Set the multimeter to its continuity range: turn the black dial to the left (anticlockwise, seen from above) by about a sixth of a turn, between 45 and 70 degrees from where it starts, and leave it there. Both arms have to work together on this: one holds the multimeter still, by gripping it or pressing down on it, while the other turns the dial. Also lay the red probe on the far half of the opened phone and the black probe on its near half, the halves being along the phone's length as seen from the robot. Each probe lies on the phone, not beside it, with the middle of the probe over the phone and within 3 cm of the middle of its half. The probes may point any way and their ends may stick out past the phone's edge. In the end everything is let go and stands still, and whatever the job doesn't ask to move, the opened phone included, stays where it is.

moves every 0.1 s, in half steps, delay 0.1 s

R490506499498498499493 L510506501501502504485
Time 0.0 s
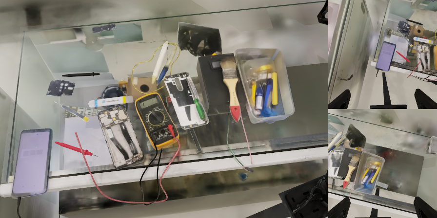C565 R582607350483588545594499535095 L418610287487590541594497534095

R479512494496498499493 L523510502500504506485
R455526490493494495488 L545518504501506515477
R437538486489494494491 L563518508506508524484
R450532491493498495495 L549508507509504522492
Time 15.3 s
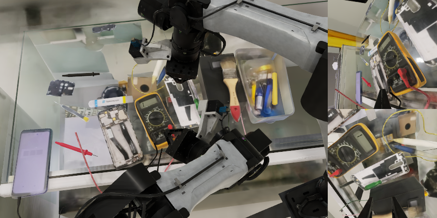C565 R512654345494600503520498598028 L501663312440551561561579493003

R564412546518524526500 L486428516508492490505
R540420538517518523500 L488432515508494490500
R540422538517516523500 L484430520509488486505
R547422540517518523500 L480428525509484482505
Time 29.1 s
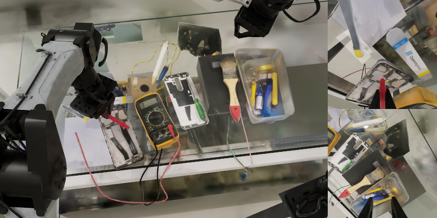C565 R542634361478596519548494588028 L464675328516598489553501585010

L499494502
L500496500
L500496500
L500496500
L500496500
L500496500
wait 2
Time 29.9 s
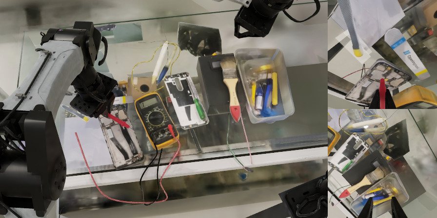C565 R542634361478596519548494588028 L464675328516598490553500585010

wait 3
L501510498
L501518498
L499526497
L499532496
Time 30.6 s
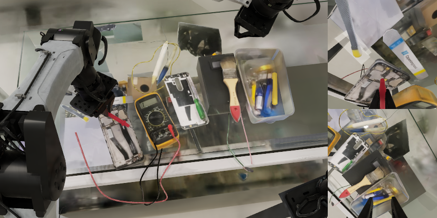C565 R542634361478596519548494588028 L464675329516598491553499585010

L499532496
L499530496
L499528496
L500524494
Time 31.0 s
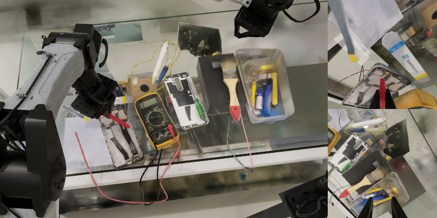C565 R542634361478596519548494588028 L464677329516598492553498585010

L498522493496500501522
L499522491496500501522
L500522489494500500514
L499518491
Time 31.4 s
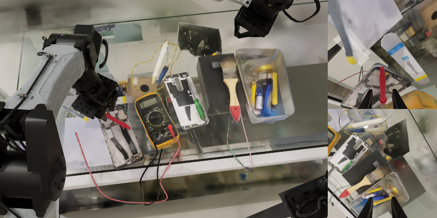C565 R542634361478596519548494588028 L464678329516598492553498585031

L499514496
L499512496
L499512496
L499512496
L499492496
L499470497
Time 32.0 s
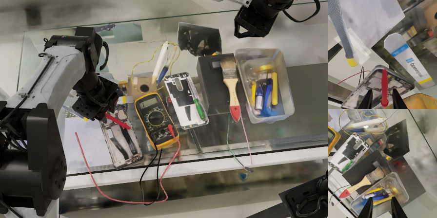C565 R542634361478596519548494588028 L464680328516598490553500585031

L498440499
L499418502
L500410500
L498408493
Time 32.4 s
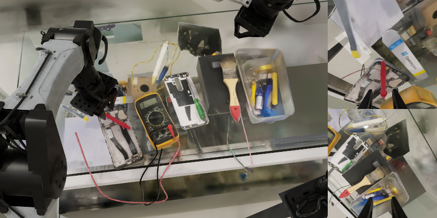C565 R542634361478596519548494588028 L465672330516598490553499585031

L498416489
L498424487
L494442494501494503500
L488458504505490504500
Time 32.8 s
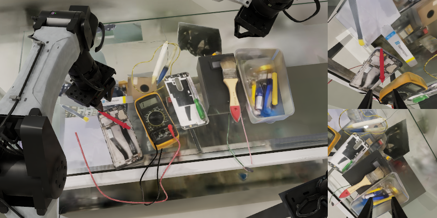C565 R542634361478596519548494588028 L465664330516598490553500585031

L474466525511478506500
L463468544517468510500
L454468564523460513495
L443476575524454515495
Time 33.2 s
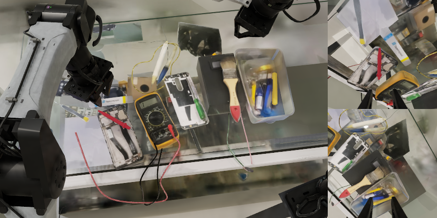C565 R542634361478596519548494588028 L462660334515599496544497590029

L439486580526450518500
L439496582526448518500
L438502580526448518500
L436502583527448518500
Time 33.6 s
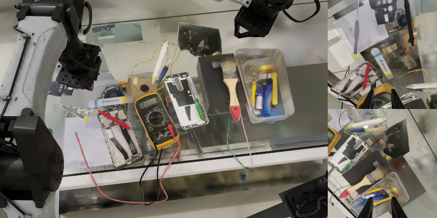C565 R542634361478596519548494588028 L455660344507599508523491597026

L437504586527450518500
L441506581528454516500
L452502563522464514500
L460506547517472510500
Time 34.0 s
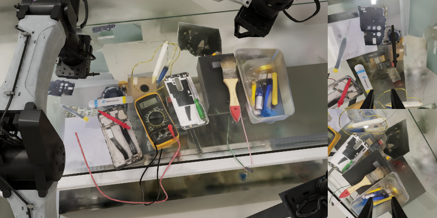C565 R542634361478596519548494588028 L449664353498599517504483598026

L466508541516480510500
L470510536514484507500
L474510531513488507500
L476512525510490508500
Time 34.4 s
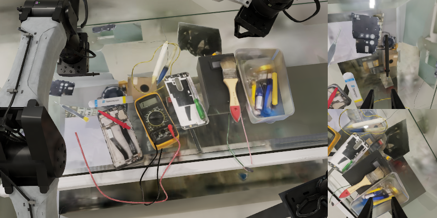C565 R542634361478596519548494588028 L446666358495597522497478598026

L478516520506492506500
L479518516504492506500
L481520512504494506500
L481516512504496506500
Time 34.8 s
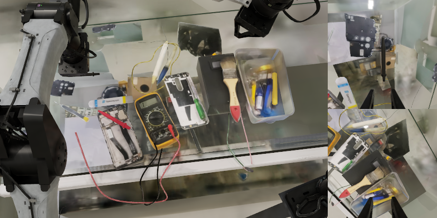C565 R542634361478596519548494588028 L446669359493597522496477597026

L481510510505496504500
L483500513505496504500
L481498510505496504500
L484498509505496504500
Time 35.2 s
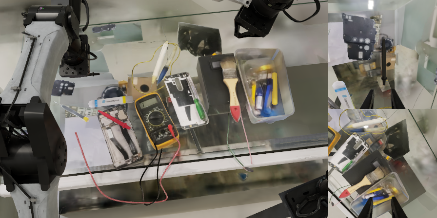C565 R542634361478596519548494588028 L445671359493597522495477597026

L484496509505496504500
L485496507505496504500
L485496505
L490498503
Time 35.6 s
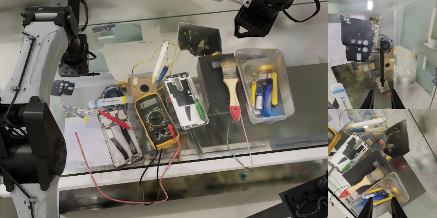C565 R542634361478596519548494588028 L444671360492597523494476597026

L495494502
L499494502
L500494500
L502494501
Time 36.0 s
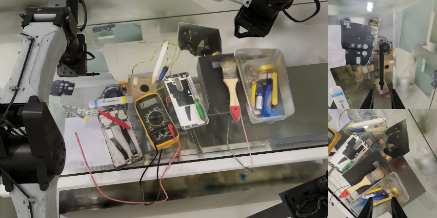C565 R542634361478596519548494588028 L443671360491597524494475597026

L502494501
L502496501
L502494501
L502496501
L502496501
L502496501
L502496501
L502502501
L504506501
L505520504
L507530505
L504540508
L501544509
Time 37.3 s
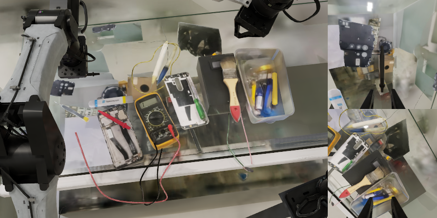C565 R542634361478596519548494588028 L443674360491597524493475597026

L500538511
L501542509
L500546506
L499550502
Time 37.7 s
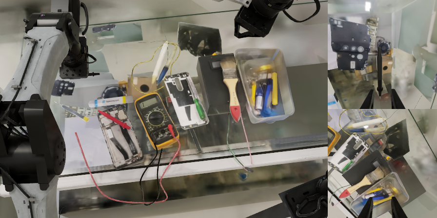C565 R542634361478596519548494588028 L443675362491596527493473596026

L498552499494500500500
L498546499494500500500
L500546500
L500544500
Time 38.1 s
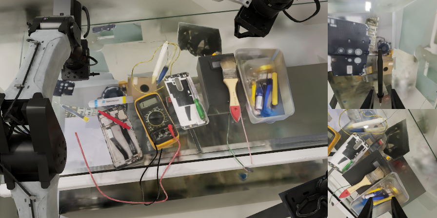C565 R542634361478596519548494588028 L443679363491596526493474596026

L499538502
L501536498
L501534496
L501532496
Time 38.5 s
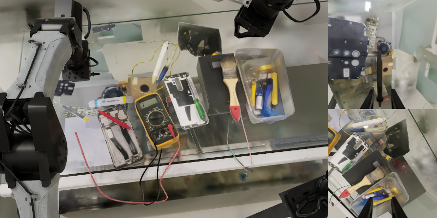C565 R542634361478596519548494588028 L443680363491596526493473596026

L499532496
L499530496
L500528494
L501516496
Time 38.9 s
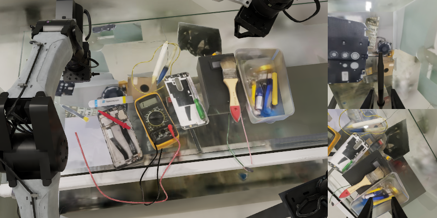C565 R542634361478596519548494588028 L443683363491596525493475597026

L501508498
L501506498
L501508498
L501506498
L501506498
L501506498
L501506498
L501506498
L499506497
L499506497
L501506498500500500495
L501506498498500499495
L501506498498500499490
